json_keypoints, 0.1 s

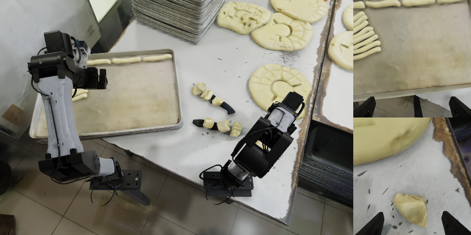R 216 -456 71, 19 -38 -91, -74 -67 13, 74. L 274 274 316, 47 0 -88, 1 -100 1, 94. Camera -174 -36 925, 46 2 -89, 1 -100 -1
{"right": {"points": [193.8, -410.3, 179.3, 250.7, -424.5, 64.5, 181.4, -487.2, 76.6]}, "left": {"points": [218.0, 274.3, 422.1, 274.3, 216.5, 316.4, 273.5, 331.0, 315.4]}}

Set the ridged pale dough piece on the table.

{"right": {"points": [207.9, -367.1, 213.2, 264.1, -389.3, 98.8, 177.3, -431.4, 105.2]}, "left": {"points": [218.0, 274.3, 422.1, 274.4, 216.5, 316.5, 273.5, 331.0, 315.5]}}
